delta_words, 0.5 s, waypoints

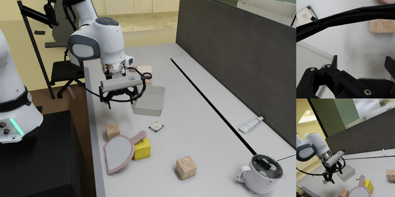R -108 506 624, 6 100 0, -96 6 -28, 88. Camera 607, 1 60 80, 100 -1 0

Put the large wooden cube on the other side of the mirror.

R right 47 up 26 away 201 tipaway 2 cw 9 tipright 6 open 1
